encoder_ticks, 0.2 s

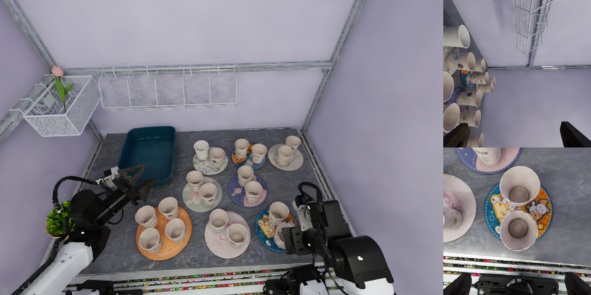R joints 5 34 54 -83 1 0, 122 -294 189, 44 3 -90, 8 -100 1, 87. L joints -6 58 24 36 34 -91, 320 174 256, 76 -65 1, 0 1 100, 85. Camera -63 -49 818, 65 -4 -76, -6 -100 0
2110,2439,2666,1101,2056,2052,87,1978,2711,2317,2455,2439,1013,85

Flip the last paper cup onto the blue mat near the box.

2111,2442,2679,1084,2056,2066,87,1978,2711,2317,2455,2439,1013,84
